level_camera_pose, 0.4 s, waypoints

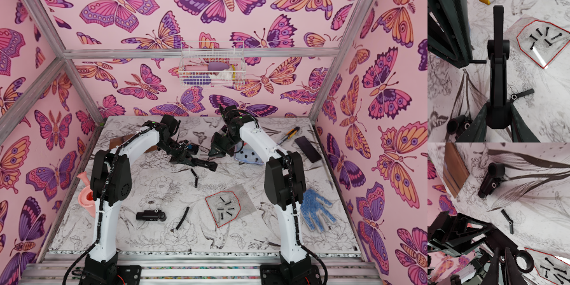R -15 754 540, -60 80 2, 78 60 -20, 7. L -89 792 528, 70 70 -12, -34 18 -92, 30. Camera 884, 0 78 62, 100 1 0
R496688385440580502578560480007 L478698382570570488466518408030

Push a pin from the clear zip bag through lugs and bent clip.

R497689385440580503578560479000 L478698382570570488466518408000
